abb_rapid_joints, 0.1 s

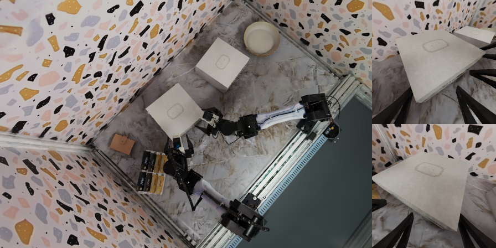R joints 51 124 83 10 30 16, 435 85 112, 87 24 -43, 28 -96 2, 80. L joints 5 105 56 14 43 23, 460 225 117, 65 -64 -41, -69 -72 4, 81. Camera 367 282 1164, 10 -13 -99, -79 -62 0
T_ROB_R: MoveAbsJ [50.6,123.9,83.0,9.9,30.4,15.7], vmax, fine, tool0;
T_ROB_R: g_MoveTo 80.3;
T_ROB_L: MoveAbsJ [5.1,105.1,56.1,13.7,43.2,23.4], vmax, fine, tool0;
T_ROB_L: g_MoveTo 80.6;

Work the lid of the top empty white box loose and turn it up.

T_ROB_R: MoveAbsJ [48.8,118.2,75.0,16.2,18.9,11.0], vmax, fine, tool0;
T_ROB_R: g_MoveTo 79.9;
T_ROB_L: MoveAbsJ [0.6,96.8,46.3,20.9,36.6,16.0], vmax, fine, tool0;
T_ROB_L: g_MoveTo 79.9;
